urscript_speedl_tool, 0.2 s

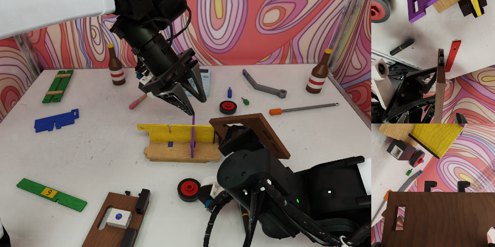R 110 363 327, -5 27 96, -59 -79 19, 84. L 10 295 378, 57 79 -22, 56 -18 81, 39. Camera 495, -2 68 74, 100 3 0

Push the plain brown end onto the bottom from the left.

speedl(in_tool([0.000, 0.000, 0.000, 0.00, 0.00, 0.02]), a=5) # right
rq_move(140) # right
speedl(in_tool([0.001, -0.005, 0.079, 0.01, 0.00, 0.01]), a=5) # left
rq_move(149) # left
